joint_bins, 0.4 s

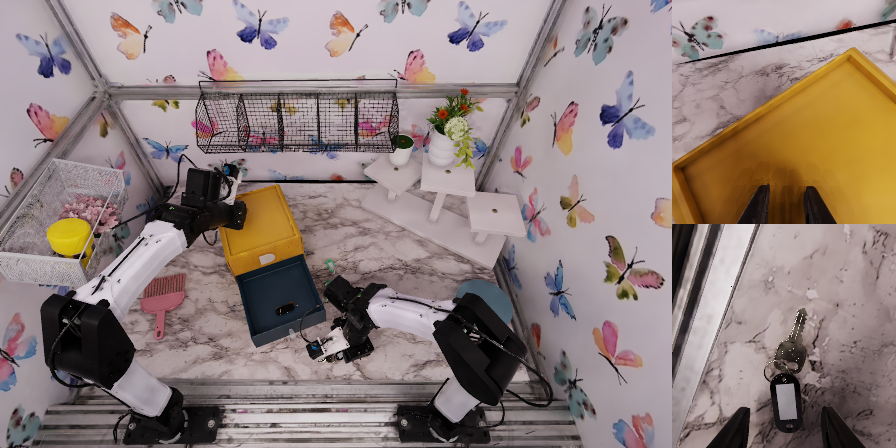R joints 47 92 49 -42 -13 -68, 159 -85 30, -11 23 -97, 91 40 -1, 45. L joints -16 95 84 -33 0 0, 451 186 237, 70 -18 -69, -25 -97 -1, 21. Camera -117 -62 893, 62 0 -78, 0 -100 0

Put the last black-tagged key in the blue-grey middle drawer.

128 128 126 130 128 128 135 128 128 128 128 128 128 59
